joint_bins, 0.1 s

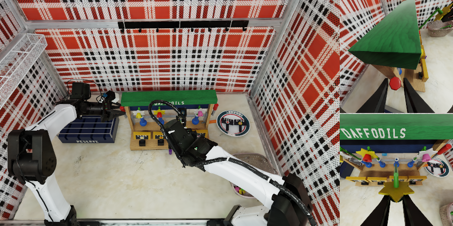R joints 48 76 59 -30 36 30, 312 -111 225, 80 1 -60, 2 -100 1, 24. L joints -2 108 84 -28 57 60, 447 148 205, 30 -85 -43, -95 -24 -18, 33. Camera -130 -72 877, 64 1 -77, 0 -100 -1

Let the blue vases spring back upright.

128 128 128 128 128 128 0 128 128 128 128 128 128 82
